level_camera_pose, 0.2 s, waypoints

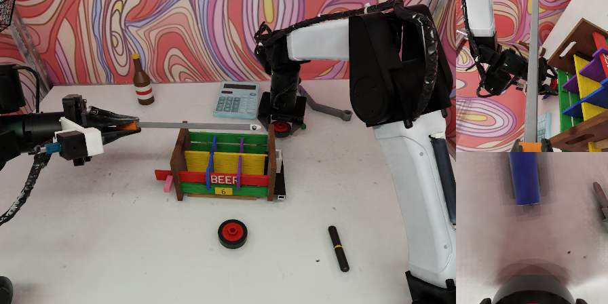R 119 470 593, 5 98 19, 96 0 -28, 54. L -166 294 389, 94 14 30, 0 91 -42, 14. Camera 495, -2 68 74, 100 3 0
R530618398505598519596500472054 L458573347594514530500591458014

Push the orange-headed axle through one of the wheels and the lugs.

R528606398489595528593519470013 L458573347594514530500591457000
